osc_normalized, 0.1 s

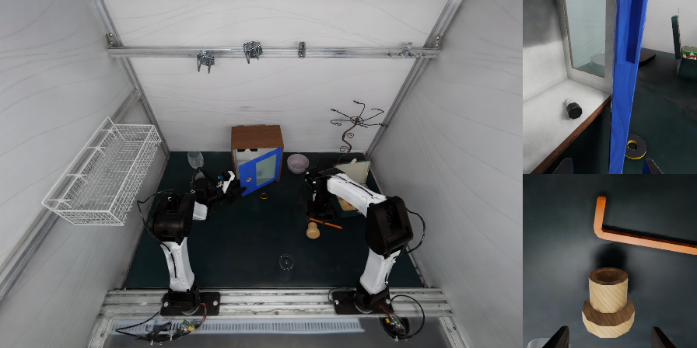R 287 -173 81, -15 2 -99, -14 -99 0, 59. L 446 147 113, 55 -83 -12, -83 -55 1, 50. Camera -130 65 883, 64 -1 -77, -1 -100 1

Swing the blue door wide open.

[0.000, 0.000, 0.000, 0.000, 0.000, 0.000, -0.28, 0.002, -0.008, -0.001, 0.002, 0.002, -0.004, -0.05]
